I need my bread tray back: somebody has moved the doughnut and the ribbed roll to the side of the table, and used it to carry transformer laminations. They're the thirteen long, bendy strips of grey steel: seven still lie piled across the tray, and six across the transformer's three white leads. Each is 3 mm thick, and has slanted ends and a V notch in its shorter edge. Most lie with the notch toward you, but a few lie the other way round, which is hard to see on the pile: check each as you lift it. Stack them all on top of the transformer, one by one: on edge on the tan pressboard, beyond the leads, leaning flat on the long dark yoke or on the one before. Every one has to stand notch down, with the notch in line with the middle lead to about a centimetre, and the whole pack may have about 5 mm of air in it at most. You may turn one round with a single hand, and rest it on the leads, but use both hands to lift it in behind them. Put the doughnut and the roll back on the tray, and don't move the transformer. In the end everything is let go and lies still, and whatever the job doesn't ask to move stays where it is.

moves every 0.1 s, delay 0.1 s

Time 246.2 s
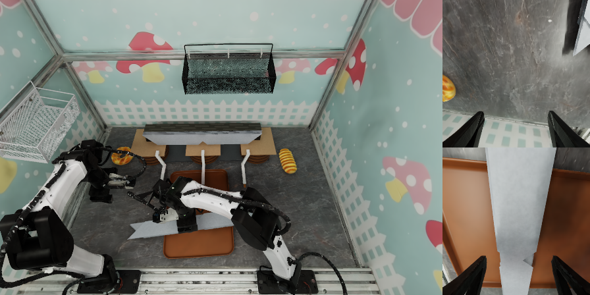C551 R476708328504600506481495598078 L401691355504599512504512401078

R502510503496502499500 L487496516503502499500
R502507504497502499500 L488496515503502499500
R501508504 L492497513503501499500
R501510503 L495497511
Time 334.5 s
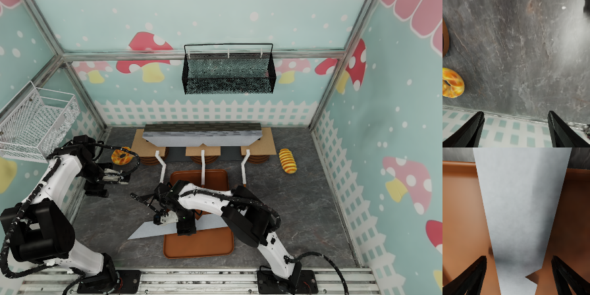C551 R474717329504600503484498599078 L398690359506599514502514401078

R500500500500500499476
R500499500500500500488
R500498500500500500495
R499497500500500500495
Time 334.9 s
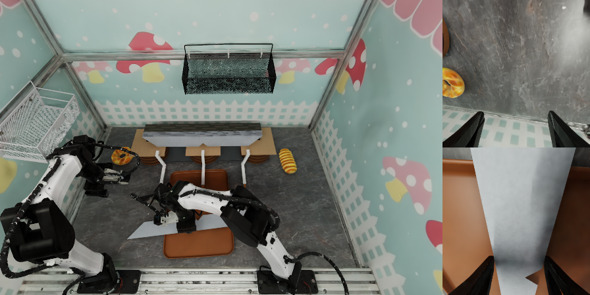C551 R475717329505600502484499599059 L398690359506599514502514401078

R499497500500500500495
R499497500500500500505
R500497500
R500498500
hold
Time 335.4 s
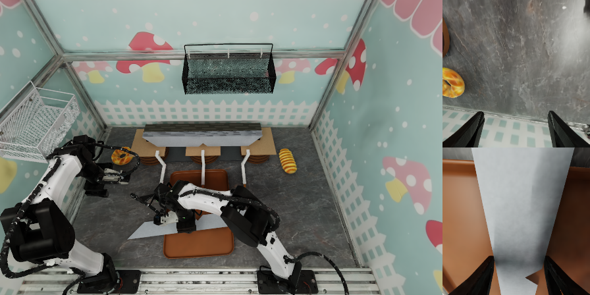C551 R475717329505600502484499599059 L397690359506599514502514401078

hold
R501477502505500501500
R502456504509500502500
R511440516511501502500
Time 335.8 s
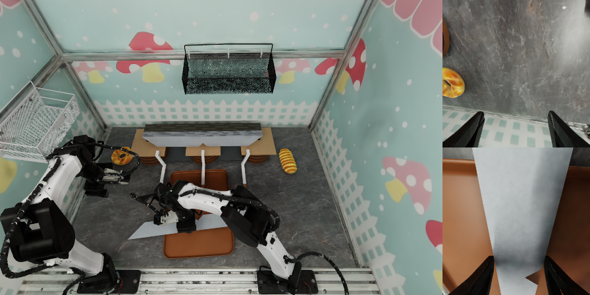C551 R475716329506600502484499599059 L397690359506599514502514401078

R518429526512500503500
R526432536511500503500
R535441543509500501500
R538455542507499500500
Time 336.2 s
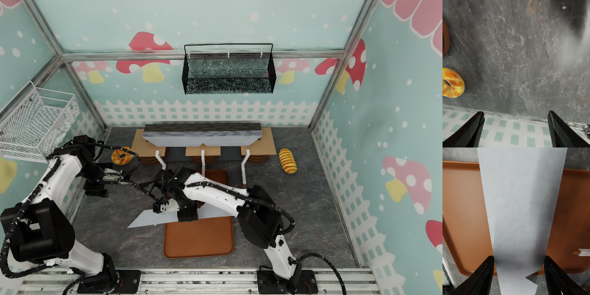C551 R478698336502599511486489599059 L397690359506599514502514401078

R535464536506497499500
R529467530506496500500
R526467529506497501500
R525466531507498502500
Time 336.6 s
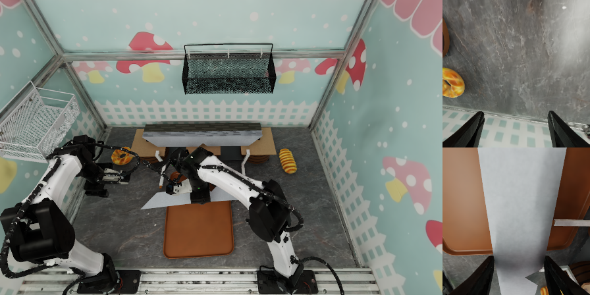C551 R489690348504599513488487598059 L397690359506599514502514401078

R527467533507500502500
R528469534508505503500
R528471534508510503500
R523476527507510503500
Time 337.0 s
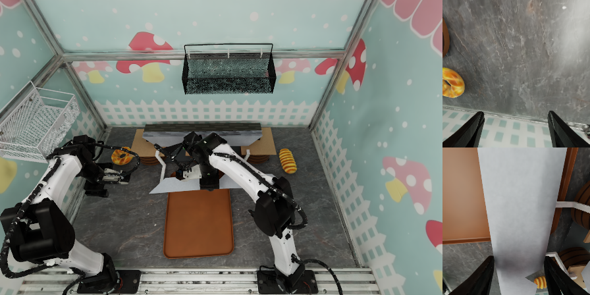C551 R497683358503599517493484598059 L397690359506599515502514401078

R520478526506514503500
R519482526505518504500
R519485527505523504500
R521492528504525504500
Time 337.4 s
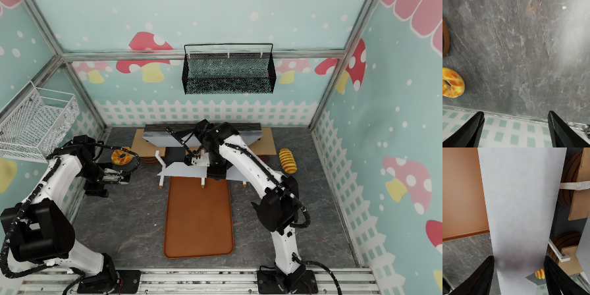C551 R504677366502598520508479598059 L397690359506599515502514401078

R519497526503526503500
R518498525503526504500
R511498519503529505500
R506498512503532507500
